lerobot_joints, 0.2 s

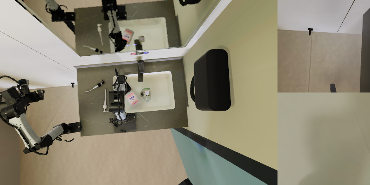R joints -8 107 40 -24 10 -32, 234 -292 56, -5 -16 -99, 41 -90 13, 23. L joints 12 78 99 -83 5 11, 281 271 437, 48 0 -88, -2 -100 -1, 94. Camera 66 -374 1445, 10 -1 -100, -17 -98 0
{"right_j1.pos": -7.8, "right_j2.pos": 107.0, "right_j3.pos": 39.6, "right_j4.pos": -24.2, "right_j5.pos": 9.6, "right_j6.pos": -32.2, "right_grip.pos": 24, "left_j1.pos": 11.7, "left_j2.pos": 77.5, "left_j3.pos": 98.8, "left_j4.pos": -83.2, "left_j5.pos": 5.2, "left_j6.pos": 11.3, "left_grip.pos": 100}

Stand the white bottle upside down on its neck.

{"right_j1.pos": -7.7, "right_j2.pos": 99.3, "right_j3.pos": 44.0, "right_j4.pos": -37.8, "right_j5.pos": 10.1, "right_j6.pos": -32.0, "right_grip.pos": 0, "left_j1.pos": 11.7, "left_j2.pos": 77.5, "left_j3.pos": 98.8, "left_j4.pos": -83.2, "left_j5.pos": 5.2, "left_j6.pos": 11.3, "left_grip.pos": 100}
